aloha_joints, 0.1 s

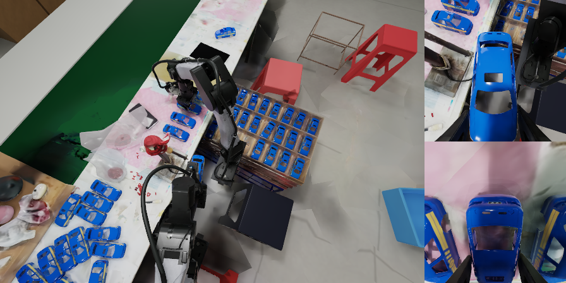R joints -31 112 76 -54 0 -30, 301 -410 263, 1 1 -100, -2 -100 -1, 50. L joints -71 63 49 -40 2 2, 91 -49 397, 16 -57 -80, -96 -28 0, 53. Camera 0 0 1026, 14 -33 -93, -92 -39 0
[-1.243, 1.094, 0.852, -0.701, 0.033, 0.042, 0.57, -0.545, 1.961, 1.325, -0.945, -0.006, -0.523, 0.55]

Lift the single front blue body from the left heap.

[-1.243, 1.094, 0.852, -0.701, 0.033, 0.042, 0.35, -0.545, 1.965, 1.317, -0.933, -0.006, -0.522, 0.70]
